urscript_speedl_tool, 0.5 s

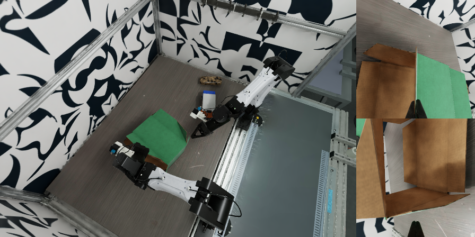R 80 816 370, -80 50 -32, 37 84 39, 0. L -182 769 305, -19 51 84, 47 -71 53, 3. Camera 944, 0 87 50, 100 0 0

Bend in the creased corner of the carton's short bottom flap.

speedl(in_tool([0.012, -0.015, -0.015, 0.01, -0.09, 0.00]), a=5) # right
rq_move(255) # right
speedl(in_tool([0.000, 0.000, 0.000, 0.00, 0.00, 0.00]), a=5) # left
rq_move(255) # left
